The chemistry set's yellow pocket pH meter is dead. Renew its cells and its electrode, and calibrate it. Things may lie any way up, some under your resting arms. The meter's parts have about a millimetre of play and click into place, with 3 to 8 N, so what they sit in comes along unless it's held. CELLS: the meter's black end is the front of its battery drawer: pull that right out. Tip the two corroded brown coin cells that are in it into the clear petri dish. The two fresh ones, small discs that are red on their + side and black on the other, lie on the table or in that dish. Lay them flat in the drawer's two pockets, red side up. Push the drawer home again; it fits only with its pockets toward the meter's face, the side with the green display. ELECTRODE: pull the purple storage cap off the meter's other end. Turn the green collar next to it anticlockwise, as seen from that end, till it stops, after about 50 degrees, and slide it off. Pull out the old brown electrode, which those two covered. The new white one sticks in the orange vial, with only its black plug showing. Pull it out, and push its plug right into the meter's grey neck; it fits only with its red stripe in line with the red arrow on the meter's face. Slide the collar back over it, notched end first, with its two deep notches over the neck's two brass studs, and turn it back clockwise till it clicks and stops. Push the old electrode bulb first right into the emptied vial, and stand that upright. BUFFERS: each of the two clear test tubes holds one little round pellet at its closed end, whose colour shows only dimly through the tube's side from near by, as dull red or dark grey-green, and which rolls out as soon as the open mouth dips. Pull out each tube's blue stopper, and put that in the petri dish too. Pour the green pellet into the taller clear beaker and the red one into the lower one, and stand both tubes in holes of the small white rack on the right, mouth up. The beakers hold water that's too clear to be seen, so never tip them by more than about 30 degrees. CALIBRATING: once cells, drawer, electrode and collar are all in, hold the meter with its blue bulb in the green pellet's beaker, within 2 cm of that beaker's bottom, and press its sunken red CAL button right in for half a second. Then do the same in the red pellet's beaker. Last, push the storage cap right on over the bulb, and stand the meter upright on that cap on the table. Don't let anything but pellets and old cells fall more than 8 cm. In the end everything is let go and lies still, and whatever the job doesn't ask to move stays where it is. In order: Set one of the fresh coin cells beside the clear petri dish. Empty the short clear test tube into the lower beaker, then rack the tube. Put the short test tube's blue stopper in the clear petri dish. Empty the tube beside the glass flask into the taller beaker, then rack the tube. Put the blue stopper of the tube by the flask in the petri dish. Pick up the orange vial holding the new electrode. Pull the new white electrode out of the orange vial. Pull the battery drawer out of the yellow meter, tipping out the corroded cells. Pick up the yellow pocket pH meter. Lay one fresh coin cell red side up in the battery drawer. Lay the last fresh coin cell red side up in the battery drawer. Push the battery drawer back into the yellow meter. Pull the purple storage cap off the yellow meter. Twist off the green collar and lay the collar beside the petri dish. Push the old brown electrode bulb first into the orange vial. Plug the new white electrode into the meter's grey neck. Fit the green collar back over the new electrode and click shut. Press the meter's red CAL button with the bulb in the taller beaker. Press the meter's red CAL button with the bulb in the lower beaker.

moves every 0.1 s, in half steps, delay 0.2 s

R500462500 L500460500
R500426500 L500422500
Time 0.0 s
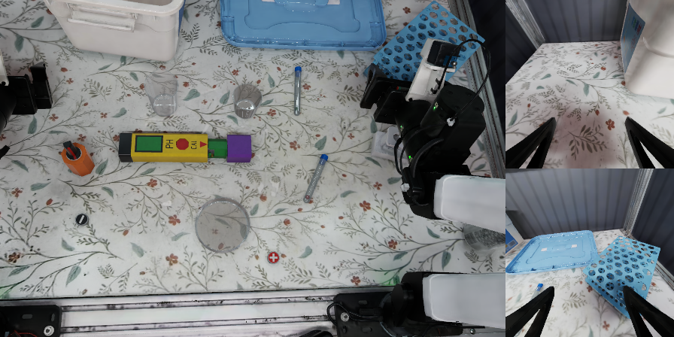C569 R580647350501530595600508497093 L417662351489548587599506509094

R494398495498498499500 L508390493497504501500
R488396492492496498500 L515378487495508502500
R477448471471492495500 L526414461477516502500
R467492454454488493500 L536454437460522505500
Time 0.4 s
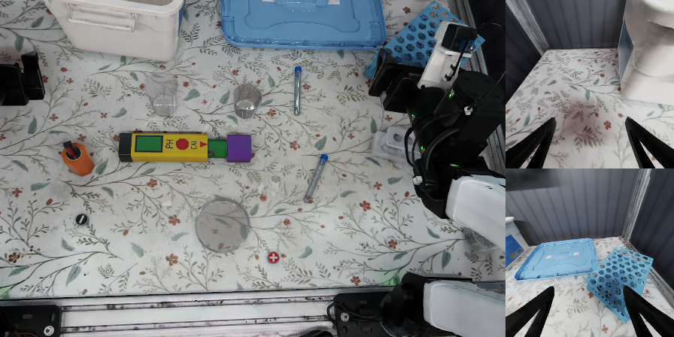C569 R580633350500526596600508497093 L417650350489547588599506510094

R468520453454490493500 L538488436457522505500
R470520447453490490500 L543490432457526505500
R469514445454488488500 L544484426456528507500
R475500452461490489500 L539476435463526506500
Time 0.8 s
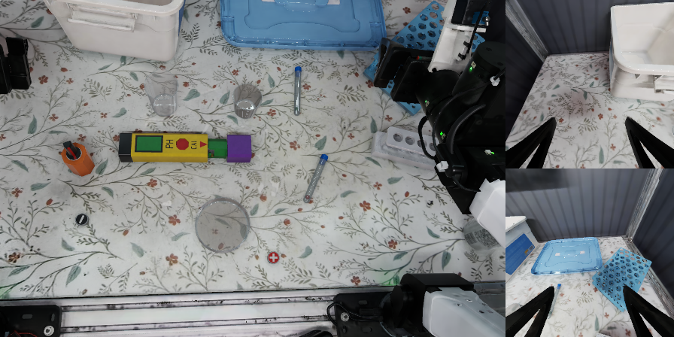C569 R576626346496539592600506502093 L421638344495556583600507502094

R474490449463490488500 L540460433466526505500
R472492444461488489500 L543462427462528505500
R476496445463490488500 L538468432464526505500
R477492444463490488500 L538464427464526505500
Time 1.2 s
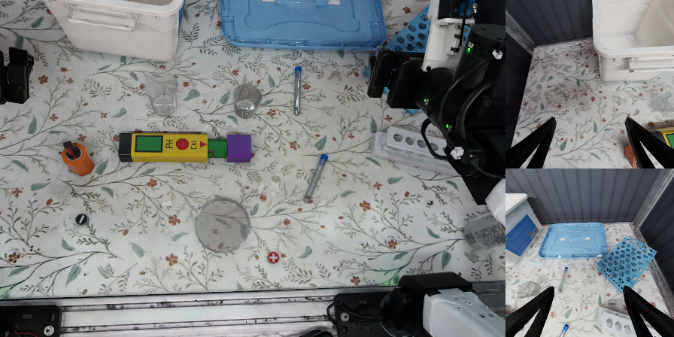C569 R570625340492555583600504507093 L426633336502569573599508490094

R477494439460488487500 L538466419462528505500
R480496445463490488500 L535468426466524505500
R479498443461490489500 L537464422464526505500
R478500437457490488500 L537466416462526505500
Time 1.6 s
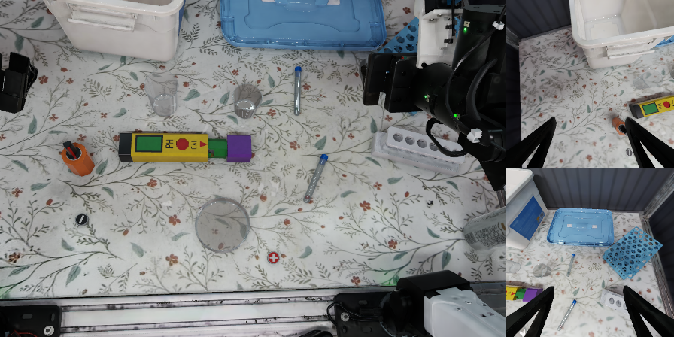C569 R565621334489568573599502514093 L432626328508579561597507477094

R479500443461490489500 L534470423463524506500
R481496444462492490500 L533472425463524506500
R486500442464494491500 L528480427462522505500
R486498446467494490500 L526480430464522505500
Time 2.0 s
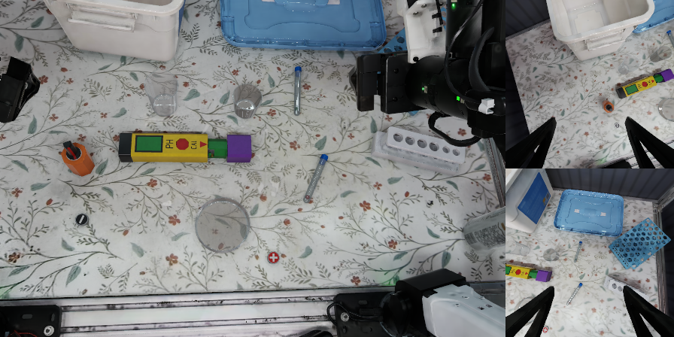C569 R560619329487579560598501521093 L437618320513586549594506465094

R491498451470496492500 L520482436470518503500
R499502462479498494500 L512494448476514504500
R498502463479498492500 L507500463483510503500
R495498464479496492500 L504504475487506503500
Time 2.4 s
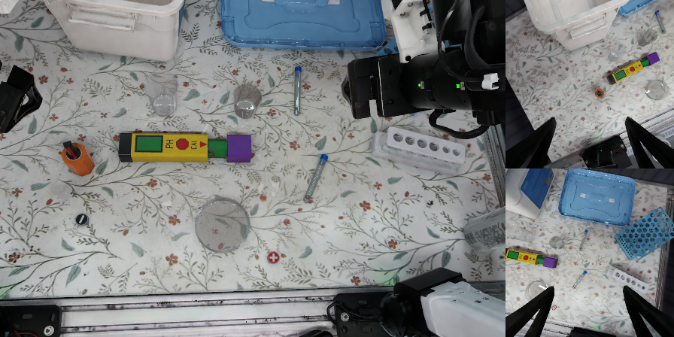C569 R557617324487586549597501525093 L441614313515592537590502457094

R492494467480496495500 L504500482491506500500
R495494469483498494500 L504498487494506499500
R496498467480498495500 L505498489496504500500
R494498468480496495500 L504498491
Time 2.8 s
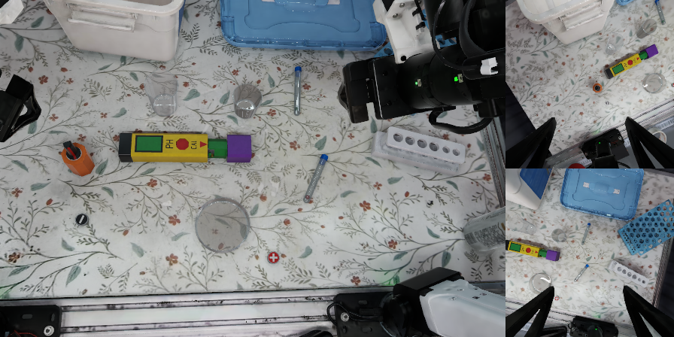C569 R555616321487590542596501527093 L441615311515594532590501456094

R495496469482496496500 L503500495
R495498469485498495500
R500498473488498496500
R502500479490500497500
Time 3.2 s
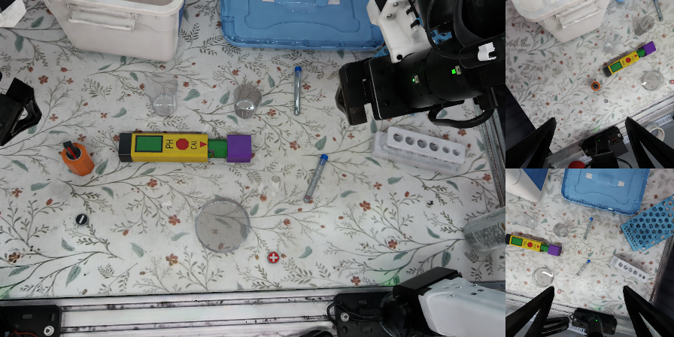C569 R554616319488592537596501528093 L442614309515594531589500454094

R504502484492500498500
R503500486492500498500
R503500486494500499500
R502500487
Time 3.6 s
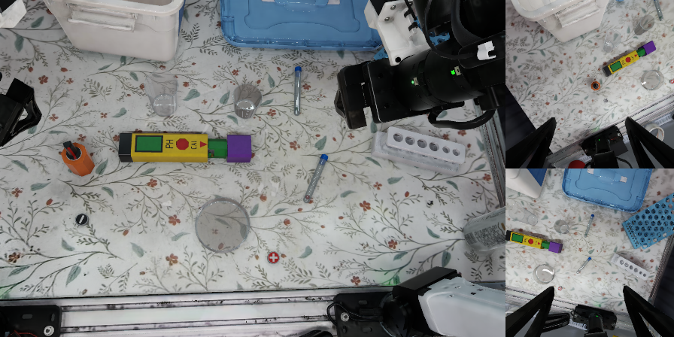C569 R553616317489593535596501529093 L442614309515594530589500454094

R500502491
R501500494
hold
hold
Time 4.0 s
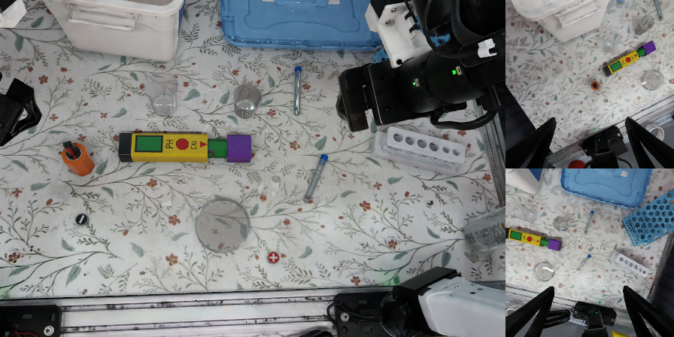C569 R554616316490594532596501528093 L442614309515594530589500454094

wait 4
L506526487496508503500
L512552472493514505500
L514570462490518506500
L514574458491520509500
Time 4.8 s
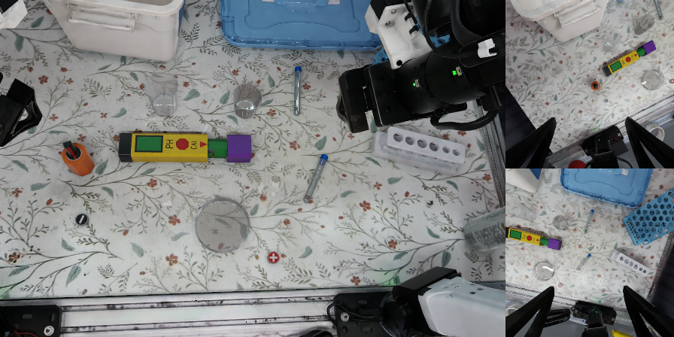C569 R554616316490594532596501528093 L442616309515595529588500453094

L515570461496522509500
L514566462496520509500
L512570463495520511500
L510574467495520511500
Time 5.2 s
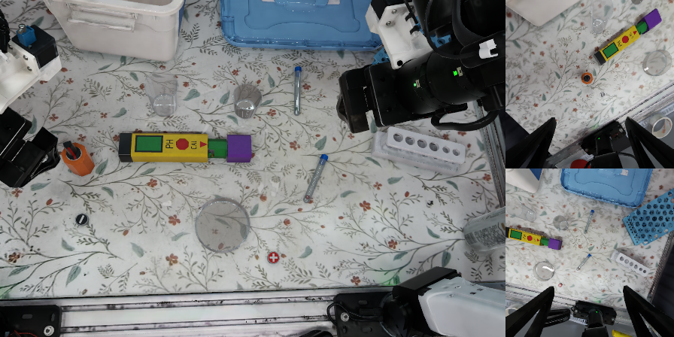C569 R554616316489594532596501529093 L446628301515597519582499443094

L507574468495518511500
L506576470496516512460
L507578472497516510460
L508576475497516510470
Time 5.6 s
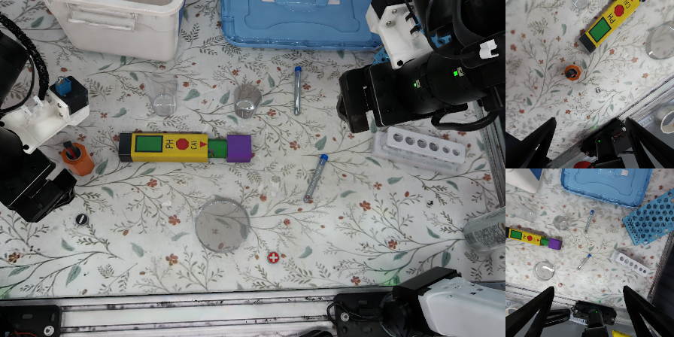C569 R554616316489594532596501529093 L449640294513598512576498435084

L505574480498512508490
L504566487501510507495
L501562489499508506500
L500554491499506506500
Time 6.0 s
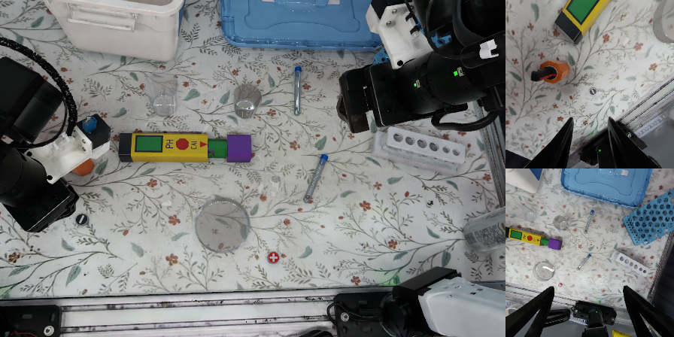C569 R554616316489594532596501529093 L451651290511599507570498428046

L499546493499504506500
L496532494499504506500
L496528496499502506500
L493528496
